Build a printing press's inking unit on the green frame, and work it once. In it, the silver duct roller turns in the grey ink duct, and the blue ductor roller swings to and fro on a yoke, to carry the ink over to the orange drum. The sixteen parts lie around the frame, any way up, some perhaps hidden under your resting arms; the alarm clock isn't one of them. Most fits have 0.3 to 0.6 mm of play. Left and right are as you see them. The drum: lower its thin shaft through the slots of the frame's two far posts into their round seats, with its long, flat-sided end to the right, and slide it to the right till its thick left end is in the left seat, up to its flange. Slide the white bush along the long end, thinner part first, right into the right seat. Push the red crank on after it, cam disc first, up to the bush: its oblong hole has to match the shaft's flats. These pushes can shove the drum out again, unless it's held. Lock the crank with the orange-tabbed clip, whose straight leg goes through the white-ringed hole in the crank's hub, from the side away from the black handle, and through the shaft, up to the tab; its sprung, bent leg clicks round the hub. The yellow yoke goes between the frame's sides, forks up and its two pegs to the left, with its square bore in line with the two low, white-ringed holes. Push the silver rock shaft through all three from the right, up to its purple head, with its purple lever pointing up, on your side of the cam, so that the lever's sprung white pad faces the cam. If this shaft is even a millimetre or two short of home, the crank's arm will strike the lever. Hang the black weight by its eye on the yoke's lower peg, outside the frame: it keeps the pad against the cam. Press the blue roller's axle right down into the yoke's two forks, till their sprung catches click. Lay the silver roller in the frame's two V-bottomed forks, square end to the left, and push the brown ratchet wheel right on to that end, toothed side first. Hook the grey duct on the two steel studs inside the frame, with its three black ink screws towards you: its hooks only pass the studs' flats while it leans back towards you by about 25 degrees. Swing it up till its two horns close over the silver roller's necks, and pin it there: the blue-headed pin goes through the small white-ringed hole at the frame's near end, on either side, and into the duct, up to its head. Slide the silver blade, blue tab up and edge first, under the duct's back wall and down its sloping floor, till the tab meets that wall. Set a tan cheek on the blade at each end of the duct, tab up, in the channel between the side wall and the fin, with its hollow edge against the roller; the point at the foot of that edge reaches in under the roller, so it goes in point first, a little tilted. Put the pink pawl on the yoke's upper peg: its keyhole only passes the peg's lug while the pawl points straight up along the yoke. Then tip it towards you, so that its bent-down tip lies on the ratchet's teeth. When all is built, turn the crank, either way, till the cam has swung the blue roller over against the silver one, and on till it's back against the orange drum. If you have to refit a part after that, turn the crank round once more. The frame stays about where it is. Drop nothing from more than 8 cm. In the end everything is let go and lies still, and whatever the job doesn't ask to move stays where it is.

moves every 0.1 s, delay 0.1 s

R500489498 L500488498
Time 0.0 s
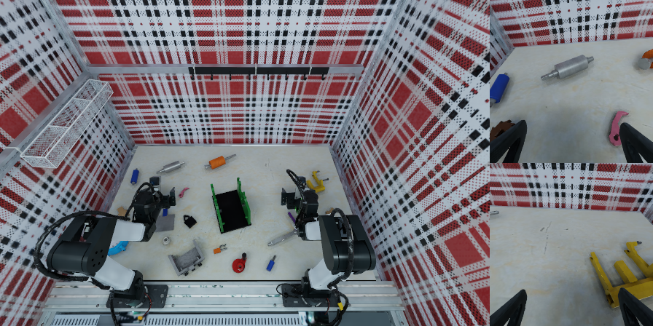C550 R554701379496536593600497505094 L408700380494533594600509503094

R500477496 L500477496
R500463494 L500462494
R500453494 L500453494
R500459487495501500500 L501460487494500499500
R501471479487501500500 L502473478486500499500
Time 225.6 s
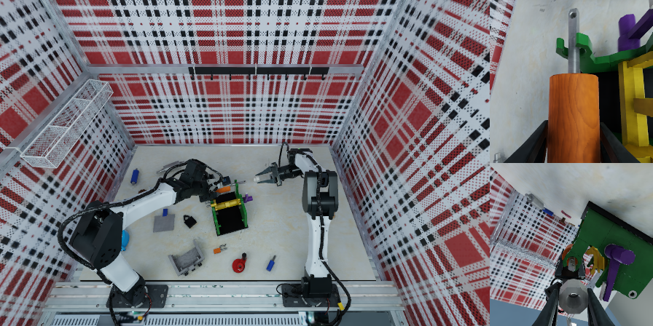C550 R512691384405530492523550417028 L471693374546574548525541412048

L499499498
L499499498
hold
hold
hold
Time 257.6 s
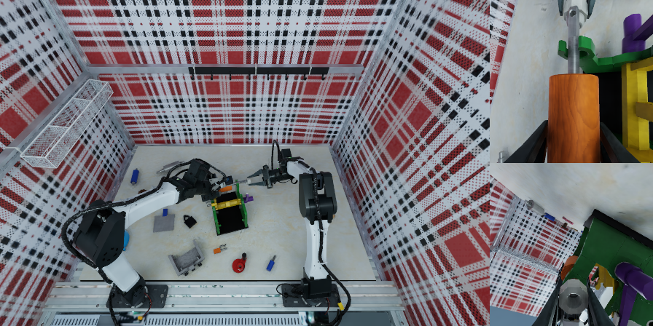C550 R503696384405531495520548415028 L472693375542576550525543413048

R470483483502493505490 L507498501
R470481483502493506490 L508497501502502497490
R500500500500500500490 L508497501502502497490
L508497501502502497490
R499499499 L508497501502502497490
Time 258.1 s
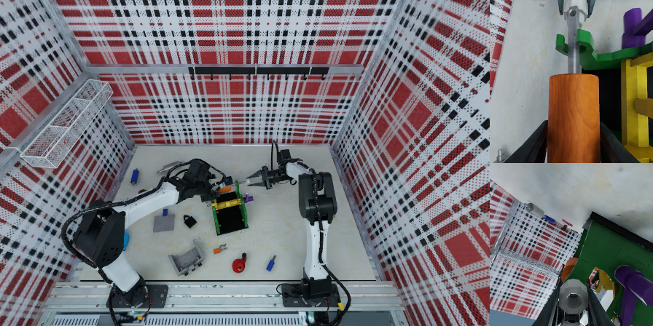C550 R502697384405532496519547414028 L472694375542576549524543413048

R498499500 L508497502502502497490
R499499501 L507497502502501497490
R499499501 L507497502502501497490
R500500501 L507498501501501497490
R500501501 L506498501
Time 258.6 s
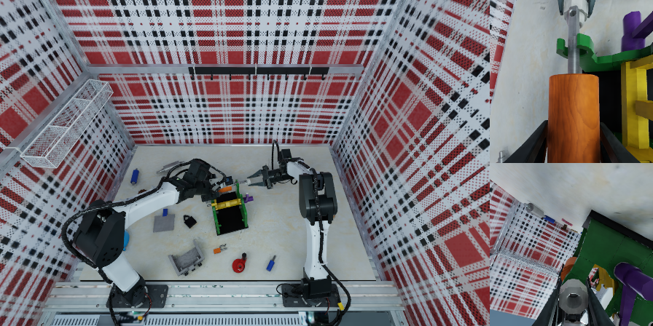C550 R503696384405532496520547414028 L472693375543575550524544413048

R500502502 L505499501
R500503502 L505499500
R500504502 L504500500
R500505502 L503500500
R500505503 L503501500
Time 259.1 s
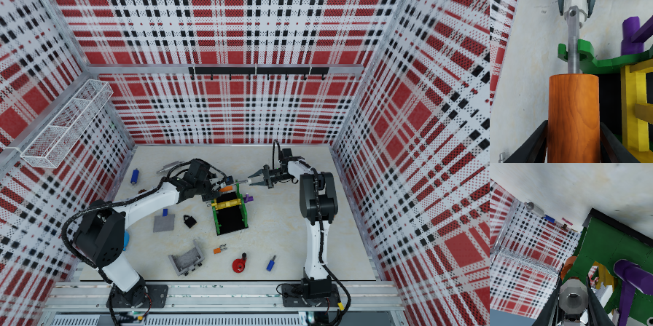C550 R504695384405532496520547414028 L473693375544575550524544414048

R500505502 L503501500
R499502500501495505490 L503501500
R497498497502490508490 L503501500
R497500495500490507490 L503501500
R498502492498493506490 L502501500
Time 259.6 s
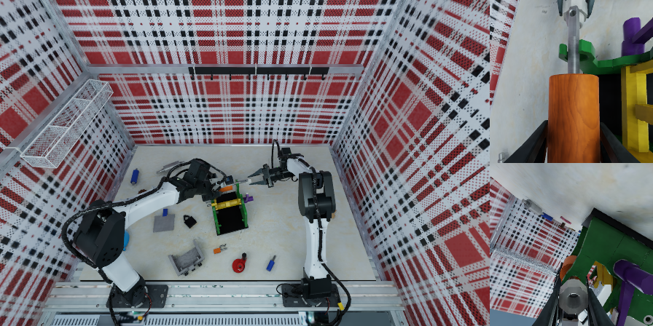C550 R504695385405531490525550417027 L473692375544574550525544414048

R498498489496496507490 L502501500
R496492490495498508490 L502501500
R495488495496499510490
R494484498498499511490
R495487500499500510490
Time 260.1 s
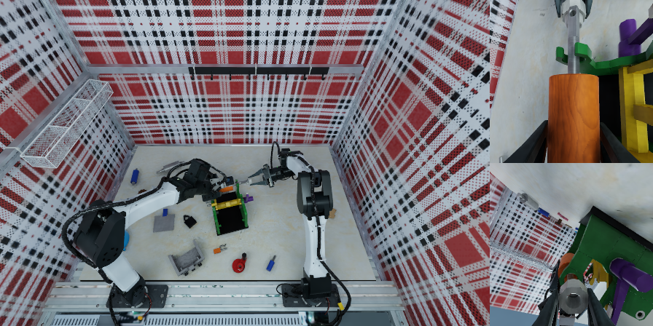C550 R504695384406531488527551419028 L474692375545574549523544413048

R495491502500500509490
R495497501499500507490
R496501500498500506490
R496504499498500504490
R496506499497500504490
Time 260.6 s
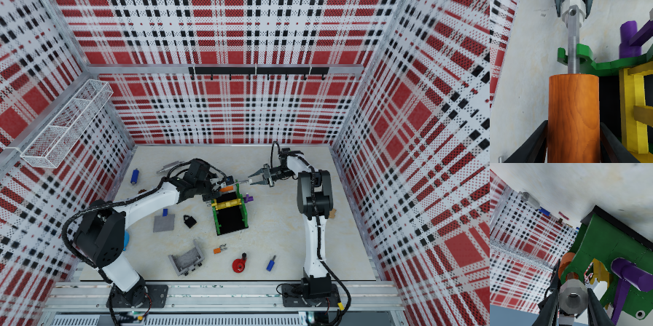C550 R504694384405530489526552419028 L474692375545574550524544413048

R496505497496499504490
R496504495495499504490
R495501496495499505490
R495498496496499506490
R495498496496499506490
R495498496496499506490
R495498496495499506490
R495498496495499506490
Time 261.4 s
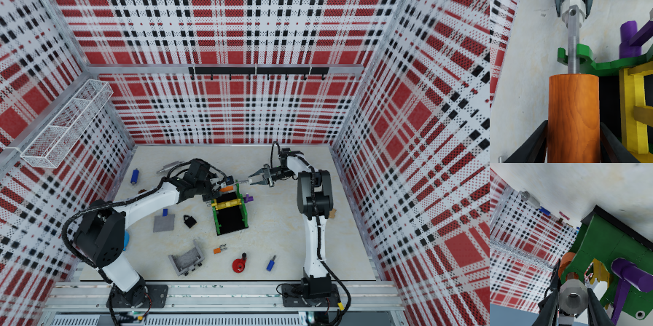C550 R504694384405530489526553419028 L474692375545574550524544413048

R495498496495499506490
R495498496495500506490
R495498497495500506490
R495498497495500506490
R492498496495500505490
R489498495496500505490
R488498495496500505490
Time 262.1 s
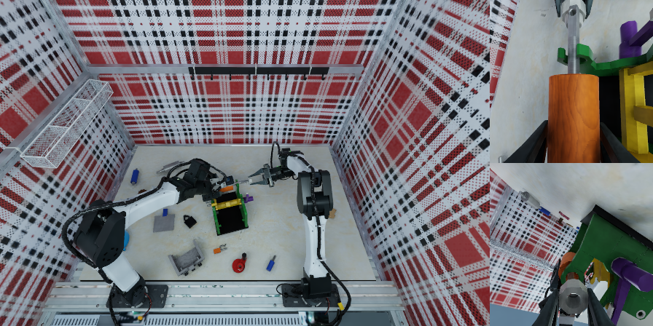C550 R504694384405529489525551418028 L474692375545574550524544413048

R486497494498500504490
R484496493
R483496493
R500500500500500500490
hold
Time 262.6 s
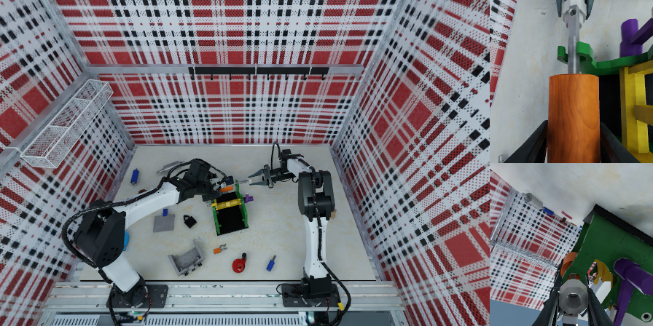C550 R504695384404527491521550416028 L473693375545574550524544413048

hold
R497501499
R495499496500497501490
R492497492499495501490
R492500490497495501490
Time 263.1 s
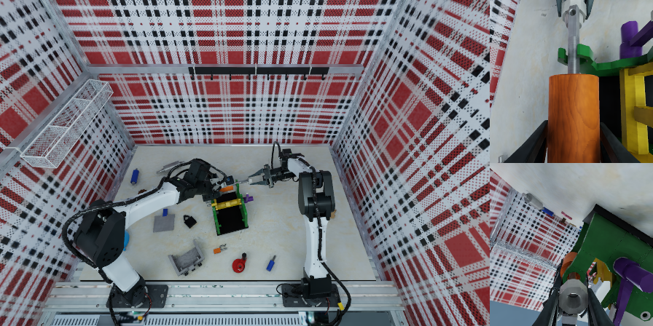C550 R505694384405529491523551417027 L474692375545574550524544413048

R492503488495495501490
R491497488494496504490 L499502500
R489490488493497506490 L499502500
R489484491495498508490 L499502501
R489479495498498511490 L498502501
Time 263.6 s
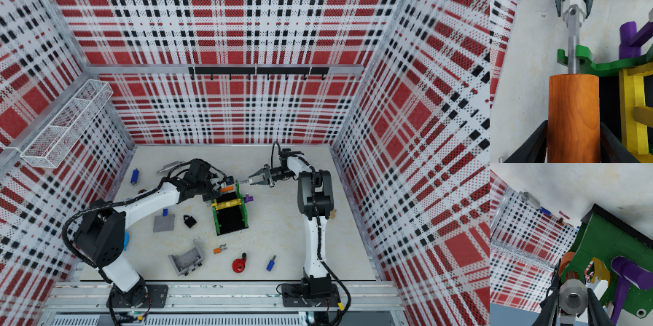C550 R505694384405529489525551418028 L474692375546574550523544413048

R490483497500498509490 L498502501
R491487499501498508490 L498502501
R491494498499498506490 L498502500
R492499497498498504490 L498502501
R492503496497499503490 L498502500
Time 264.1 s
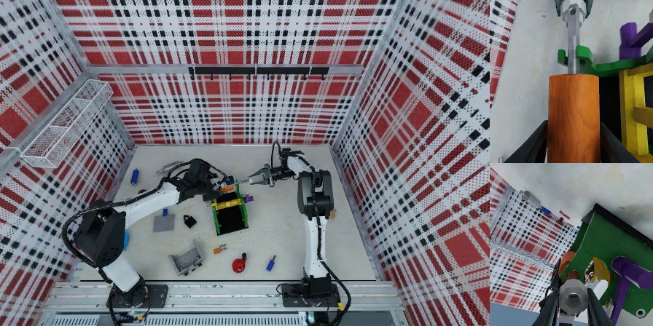C550 R505694384405529489526553419028 L474692375546574550524544413048

R492505496497499502490 L498502500
R492504494495498502490 L498502500
R491503491494498502490 L498502500
R491499492495498504490 L498502500
R490495493496498505490 L498502500
R490495493496498505490 L498502500
R491496493496498505490 L498502500
R490496493496498505490 L498502500
R490496493496498505490 L498502500
R491496493496498505490 L498502500
R491496493495498505490 L498502500
R490496493495498505490 L498502500
R491496493495498505490 L498502500
R493496495496499504490 L498502500
R495497496497499503490 L498502500
R497498497498499503490 L498502501
R500499498498499502490 L498502500
R502500500499499501490 L498502500
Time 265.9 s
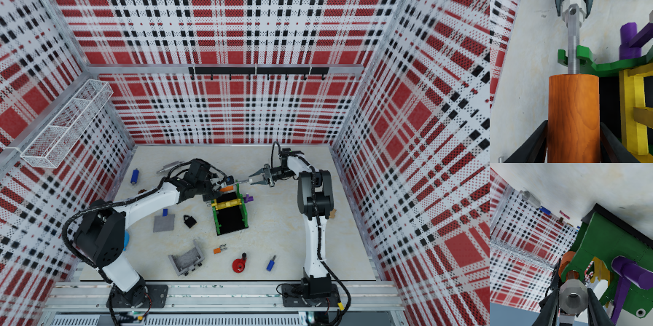C550 R505693384405529489526553419028 L474692375546574550524544413048

R505501501 L498502500
R508500502 L498502500
R511500502497501502490 L498502500
R514500503496502503490 L498502500
R516500503496502503490 L498502500
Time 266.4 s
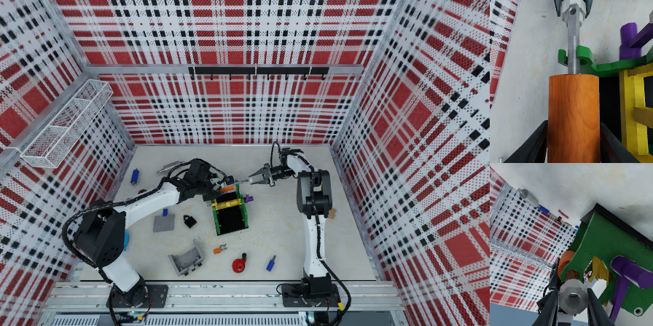C550 R505693384405530487528553420028 L474692375546574550524544413048

R515500503496502503490 L498502500
R517500504496503503490 L497503500
R518500505496503504490 L496503500
R517499505496503504490 L497502500
R512501504496503504490 L497502500
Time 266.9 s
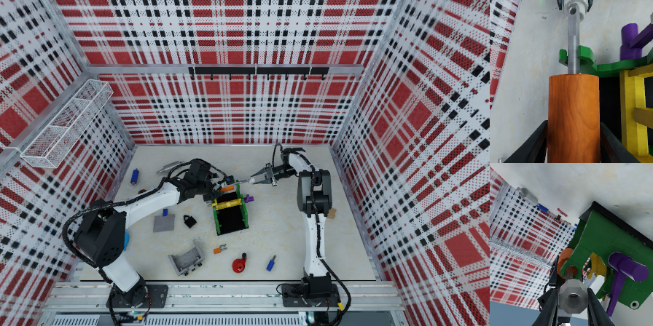C550 R508691385405528487527553420028 L475692375546573550524544413048

R506506501496502502490 L497502500
R506512500496502500490 L497502500
R507514501496502499490 L497502500
R508515501496502498490 L497502500
R508515502497502498490 L497502500
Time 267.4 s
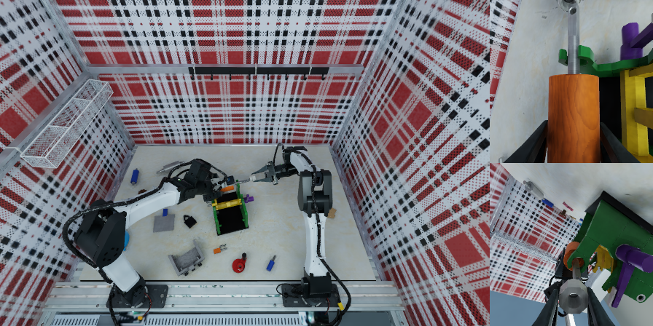C550 R508689384404523487524553419028 L475692375546573550524544414048

R509515502497502497490 L497502500
R509515502497502497490 L497502500
R509514502498501497490 L497502500
R508514502498501497490 L497502500
R509514502498501497490 L497502500
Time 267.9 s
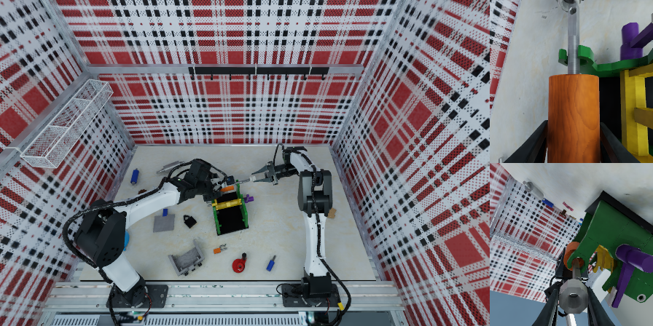C550 R508689384404523487524553418028 L475692375546573550524544414048

R509514502498501497490 L497502500
R509514502498501497490 L497502500
R509514502498501497490 L497502500
R509514503498501497490 L498502499
R506514502498501497490 L499502499
R506513502498501497490 L499502499
R506513502498501498490 L499502499
R506513502498501497490 L499502499
R506513502498501497490 L499501499
R506513502498501497490 L498501499
R506513502498501497490 L498502499
R506513502498501497490 L499502499
R506512501498501498490 L499502499
R504511500 L499502499
R502508499 L499502499
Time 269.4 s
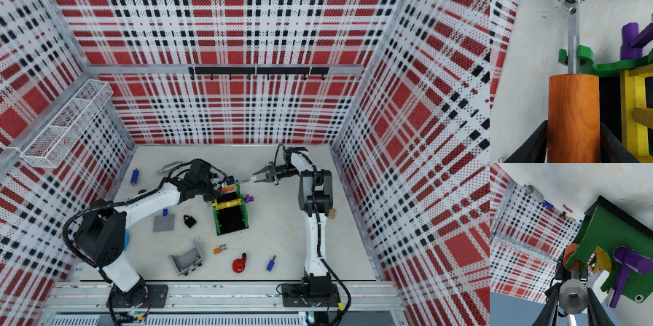C550 R510691385404524488523552417028 L475692375546573550524544414048

R500505499 L499501499
R500504499 L499502499
R500504499 L498502499
R499504498 L498501499
R498504496499501499490 L499501499
R497504495 L499502499
R497499495500502499490 L499502499
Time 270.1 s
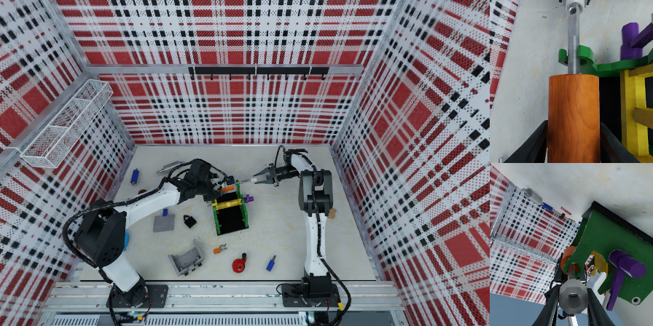C550 R510696384404524488523547415028 L475692375546573550524544414048

R497489499504502499490 L498501499
R497483501506501499490 L498502499
R497480503507500500490 L499501499
R497482502506500500490 L499502499
R498484501505500500490 L499501499
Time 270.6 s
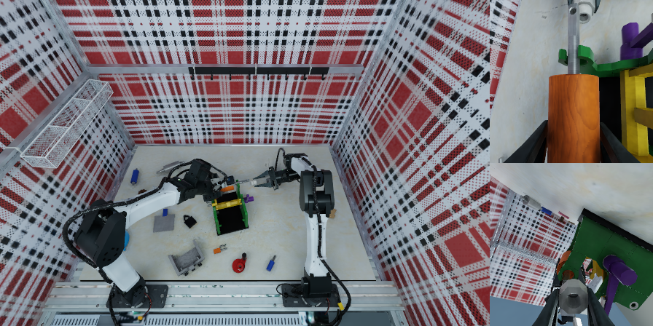C550 R510697383404525490521546414027 L475692375546573550524544414048

R498484500505499500490 L498501499
R498483499505499500490 L499501499
R497483499505499500490 L499501499
R497483499505499500490 L499502499
R498483499505499500490 L498502499
R498483499505499500490 L498502499
R498483499505499500490 L498501499
R497483499505499500490 L499501499
R498483499505499500490 L499501499
R498484500505499500490 L499501499
R499486500504499500490 L499501499
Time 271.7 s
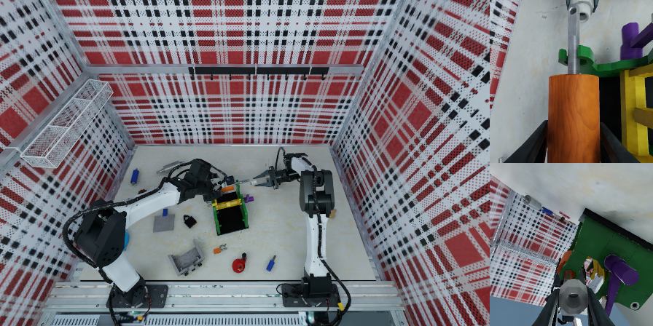C550 R510696384404525490521547414028 L475692375546573550524544414048

R498486500504499500490 L499502499
R499486500504499500490 L498501499
R498488499504499500490 L498501499
R499488500504500500490 L498501499
R498488500504500500490 L499501499
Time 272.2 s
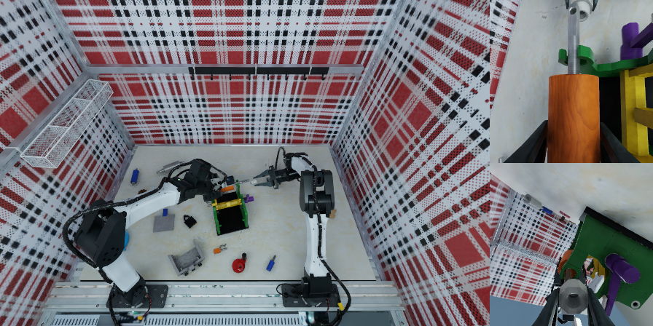C550 R510696384404525490521547414028 L475692375546573550524544414048

R498488500504500500490 L499501499
R498488499504499500490 L499501499
R499489499503499500490 L499501499
R499490498503499500490 L499501499
R498488499503499500490 L499502499
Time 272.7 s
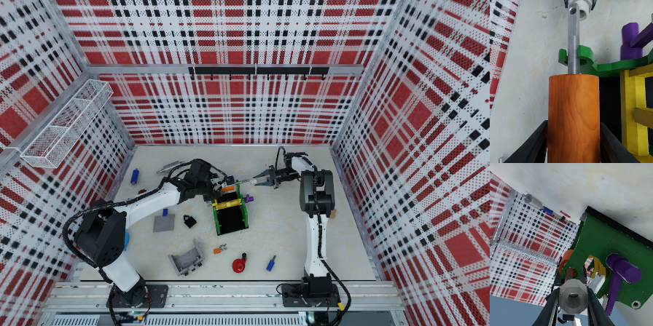C550 R510695384404525490521548415027 L475692375546573550524544414048

R498486499503499500490 L499501499
R498485499504499500490 L499502499
R498483499504500500490 L499501499
R497483499504500500490 L499501499
R497482499504500500490 L499501499
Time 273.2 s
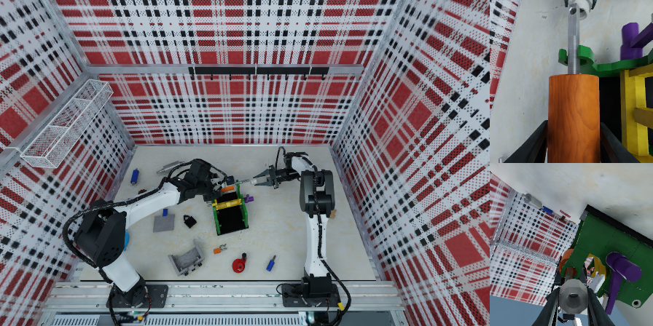C550 R510694384404525490521548415028 L475692375546573550524544414048

R497485499504499500490 L499501499
R497490498 L499501499
R497492498 L500501498
R497492498 L500501498
R497492498 L499501499
R497492498 L498501499
R497492498 L499501499
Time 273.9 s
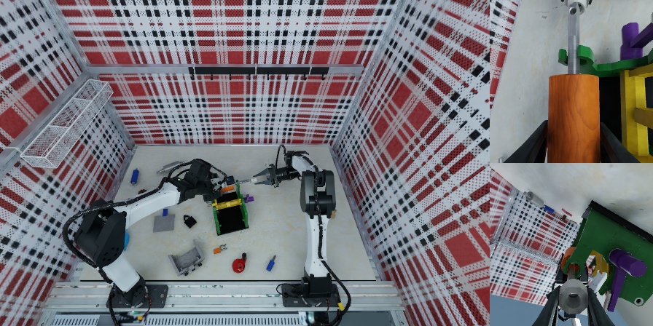C550 R510693384404525491521549415027 L475692375546573550524544414048

R497492498 L499501499
R498493499 L499501499
R499496499 L499501499
hold
hold
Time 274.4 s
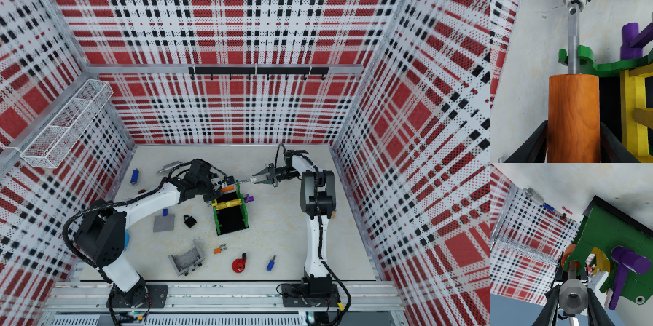C550 R509691383404525490522550416028 L474692375545574550524544414048

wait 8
R500501501
R500503502
R500505502500501499490
R500507503
R501507503
R501507501
R500506501
R500506500
R500506500
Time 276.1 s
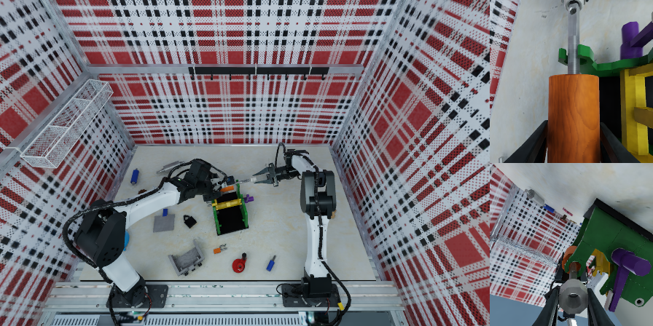C550 R509691384404526491522552417027 L474692375545574550524544414048

R500506500
R500506500
R500506500
R500506500
R500506500
R500505500
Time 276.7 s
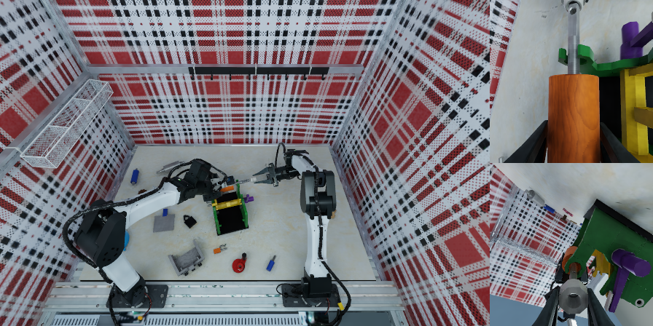C550 R509692384404526491521551417027 L474692375545574550524544414048

R500504499
R500503500
R500503500
R500502500
R500502500
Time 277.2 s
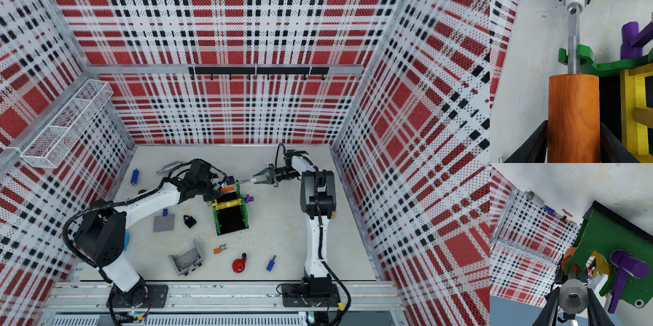C550 R509692384404526491521551416028 L474692375545574550524544414048

R500502500
R501502500
R500502500
R500502500
hold
R500502500
R500502500
R501502500
hold
R500502500
hold
R499502499
R498502499
R497502498
R495500498
R494499498
R493496498
R492495499
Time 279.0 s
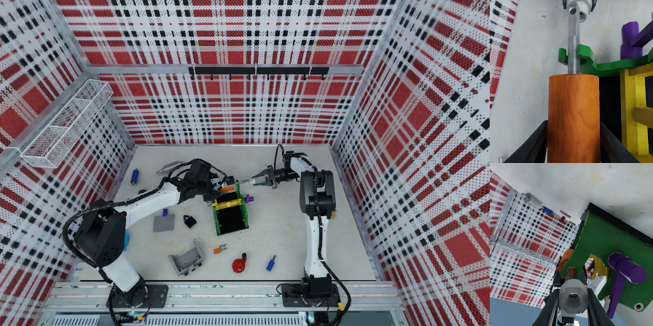C550 R507694383404526491522549415027 L474692375545574550524544414048

R491494499
R492495500
R492495500
R491494500
R491494499
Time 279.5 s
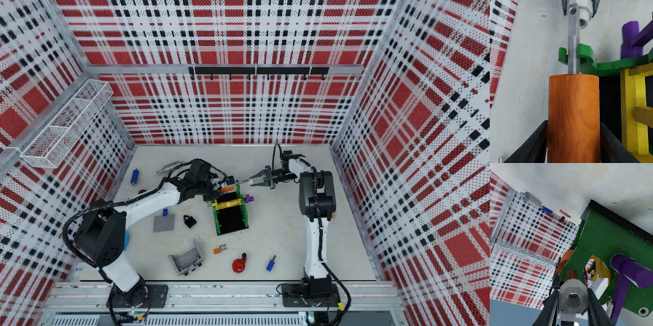C550 R505694382404527491521549415027 L474692375545574550524544413048

R489494498
R487493497
R486493496
R485492496 L502500501
R484492495 L503500501
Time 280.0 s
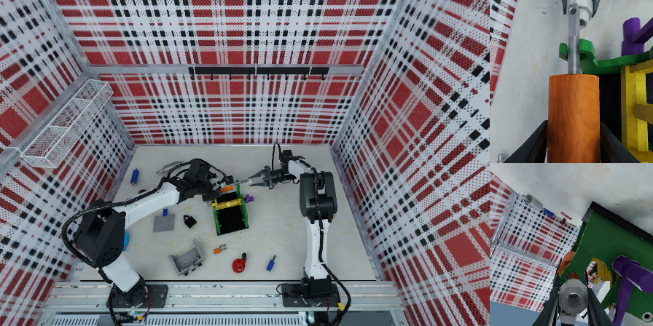C550 R504694383404528493520549415027 L473692375544575550525543413048

R484491495501498502490 L503500501
R484490494501498503490 L505499501
R485486495502498504490 L507496503504502498490
R485483496503497504490 L508495505505502498490
R484483495503497505490 L508494505505502498490
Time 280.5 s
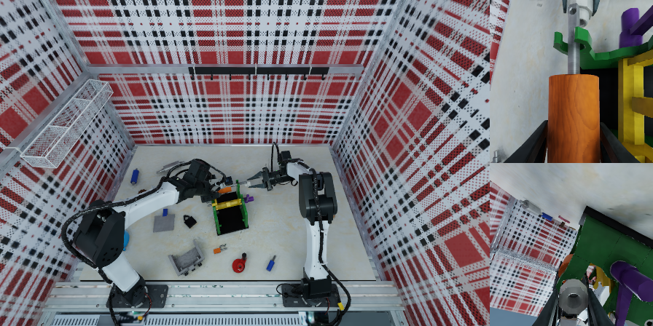C550 R503696382405531494520546413027 L472694374542577548525541412048

R483483495503497505490 L509494505504502498490
R482483494503496505490 L509494504504503497490
R481482493503496505490 L509494504504503497490
R481482492503495506490 L510494504505503497490
R480482492503495506490 L511494504505503497490
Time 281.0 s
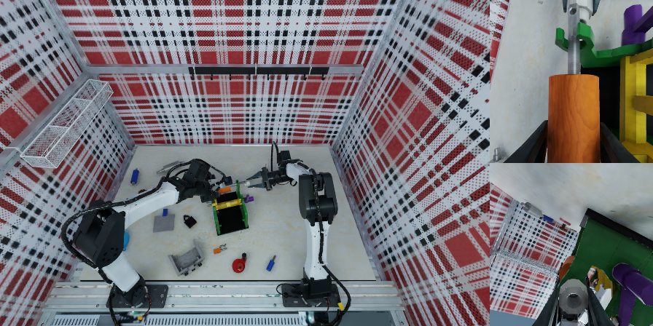C550 R502697382405532496519545413027 L471694374541577549526541413048

R479482491503495506490 L511494504505503497490
R478482491504495506490 L511494504505503497490
R500500500500500500490 L511494504505503497490
L511494504505503497490
R498499499 L511494504505503497490
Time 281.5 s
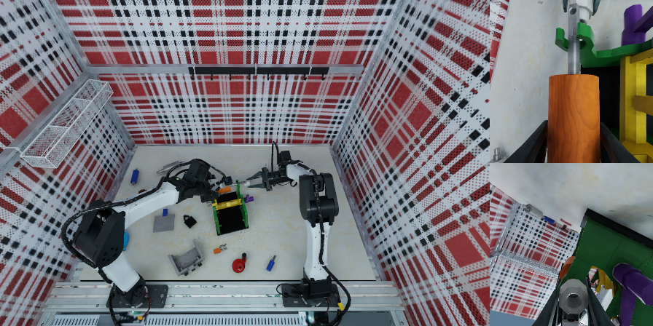C550 R502697382405532497518545412027 L471694374541577549526541413048

R498499500 L511494504505503497490
R496491498504495504490 L510494504504503497490
R495483497506491508490 L510494504504503497490
R494485495504491508490 L510494504504502497490
R493489493501492508490 L508495503504502497490
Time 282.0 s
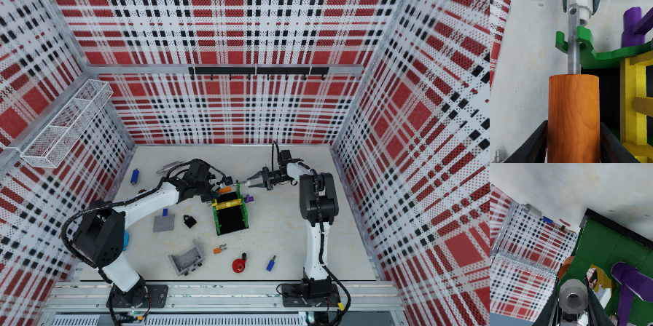C550 R503696383406534495522548415027 L472693375542576550526542413048

R491486490498494510490 L507496502503502498490
R489481491498495512490 L507496503503502499490
R489475495500495514490 L506495504503501498490
R489471498502496515490 L506495504503501498490
R490474500503496514490 L506495504503501498490
